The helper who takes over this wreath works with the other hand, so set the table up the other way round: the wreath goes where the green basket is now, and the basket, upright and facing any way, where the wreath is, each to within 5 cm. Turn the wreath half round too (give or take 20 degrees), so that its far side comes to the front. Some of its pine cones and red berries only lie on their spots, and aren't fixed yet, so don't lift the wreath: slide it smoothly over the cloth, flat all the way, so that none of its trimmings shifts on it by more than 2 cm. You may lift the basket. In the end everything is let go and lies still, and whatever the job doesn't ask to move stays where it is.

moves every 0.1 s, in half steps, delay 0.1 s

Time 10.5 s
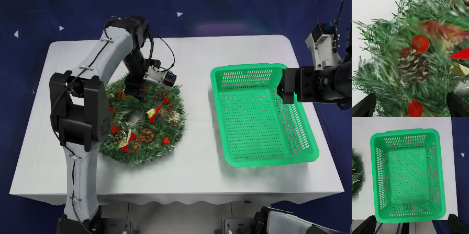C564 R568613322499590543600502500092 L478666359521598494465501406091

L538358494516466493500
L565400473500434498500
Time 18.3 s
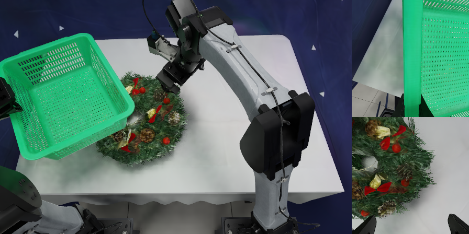C564 R496645353473595516557502582092 L401632321507596527583479552014

R382564542512444507500 L509470514514504495490
R413580529508456504500 L509470514514502495490
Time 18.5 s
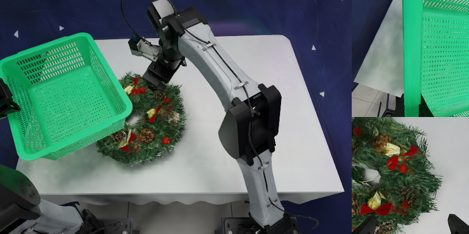C564 R485650358470594514544500590092 L401631322508596527583479551014

R451568515500472500500 L509472514514502495490
R470550510496482498500 L509472514514502495490
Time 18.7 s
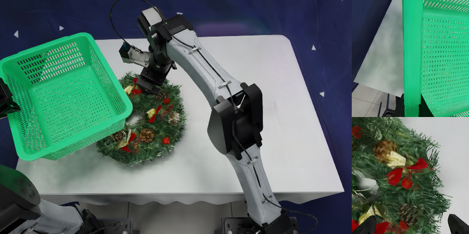C564 R480659360470595511535500594092 L401631322508596528584478550014

R480520505498490500500 L507478510512502497490
R482500503502492504500 L506484506508500498490
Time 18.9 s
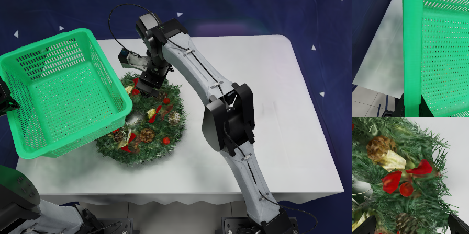C564 R479663360472596508532502595092 L401629323509595531584476549014

R484490501504492506500 L504490502
R484488501502494506500 L502492500
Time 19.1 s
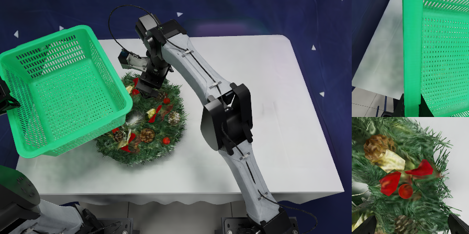C564 R479664361472596507532502595092 L402629323510594532584474549014

R484488501502494506500 L502494500
R484488501502494506500 L500494498
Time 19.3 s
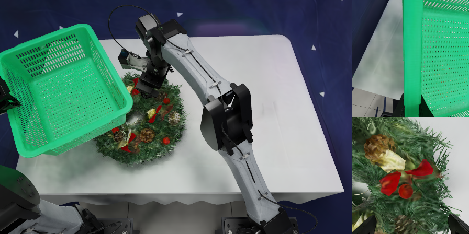C564 R478664361472596507531502595092 L402629324511594533583474548014

R486496499502494504500 L500494498
R490504497 L500494498
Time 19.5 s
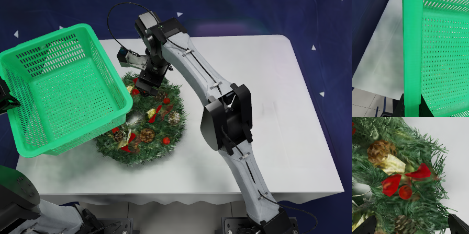C564 R478662361470595508530501595092 L402629324511594533583474548014

R494506498 L500496498
R498504500 L500496498
